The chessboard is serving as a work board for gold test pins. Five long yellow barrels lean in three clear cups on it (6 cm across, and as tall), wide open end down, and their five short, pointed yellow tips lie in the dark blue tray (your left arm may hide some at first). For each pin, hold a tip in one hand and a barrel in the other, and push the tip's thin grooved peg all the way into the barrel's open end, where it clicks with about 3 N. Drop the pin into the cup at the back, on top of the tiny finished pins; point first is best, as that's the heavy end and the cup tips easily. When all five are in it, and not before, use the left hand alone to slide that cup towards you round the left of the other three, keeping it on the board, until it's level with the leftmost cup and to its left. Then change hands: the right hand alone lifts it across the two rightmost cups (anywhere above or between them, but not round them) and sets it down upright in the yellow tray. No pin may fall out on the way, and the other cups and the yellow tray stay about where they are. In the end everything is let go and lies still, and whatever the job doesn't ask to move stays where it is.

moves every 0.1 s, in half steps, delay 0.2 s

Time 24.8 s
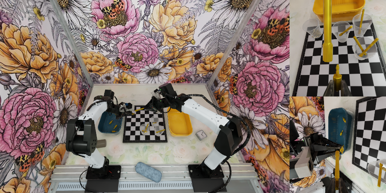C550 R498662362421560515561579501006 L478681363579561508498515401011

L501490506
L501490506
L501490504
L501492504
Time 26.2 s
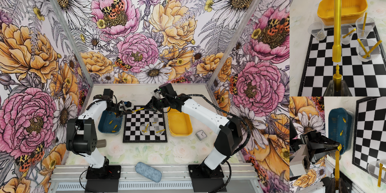C550 R498662363421560515561579501006 L477679366581558510500517402011

L499500494
L502500493
L505498495
L505500495
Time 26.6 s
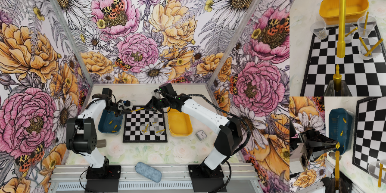C550 R498662363421560515561580502006 L476678367580559510500517402011

L501500496
L501500496
L501500496
L501500496
L501500496
L501500496
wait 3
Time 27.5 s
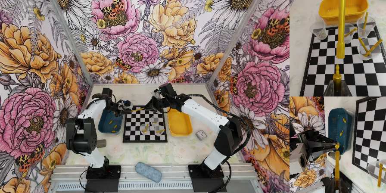C550 R498662363421560515561579501006 L477678366580559509499517401011

hold
hold
hold
hold
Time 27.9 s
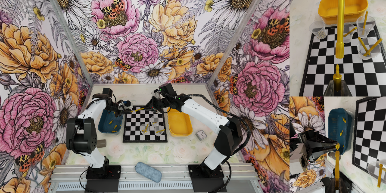C550 R498662363421560515561579501006 L477679366580560509499517401011

hold
L503496497
L505496495502502501491
L507496494
L507498496
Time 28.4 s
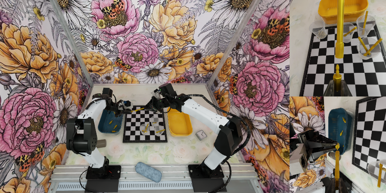C550 R498662363421560515561579501006 L477678366580560510499518402011

L506498499
L506498499
L506496499
L506494499
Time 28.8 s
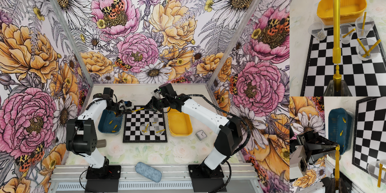C550 R498662363421560515561579501006 L478678365579560509497518402011

L504496499
hold
hold
hold
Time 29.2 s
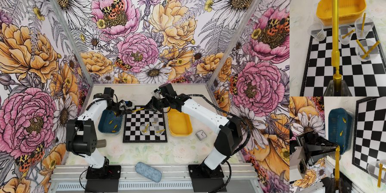C550 R498662363421560515561579501006 L479677365579561509497518402011

L497502503
L491506504
L487510505
L483512504
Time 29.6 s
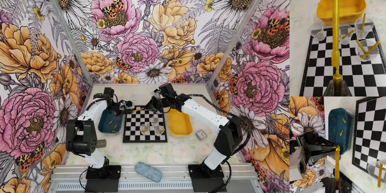C550 R498662363421560515561579501006 L479677365579561509498517402011

L484512504
L486512503
L493512504
L497510503
L500508502
